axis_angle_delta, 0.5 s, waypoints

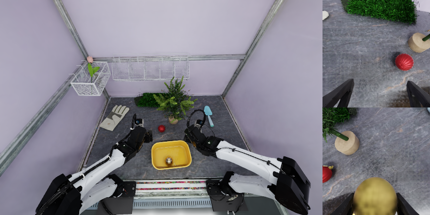R 280 -140 109, 68 2 -73, -23 -94 -23, 56. L 301 158 120, 77 -19 -60, -9 -98 19, 78. Camera -52 56 791, 64 -1 -77, -2 -100 0

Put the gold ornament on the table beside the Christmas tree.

right position: 7.0 -0.5 -4.4; rotation: 0.38 -0.75 0.54 9.0; gripper: 5.1
left position: 0.0 0.0 0.0; rotation: 0.08 0.16 -0.98 0.2; gripper: 7.9
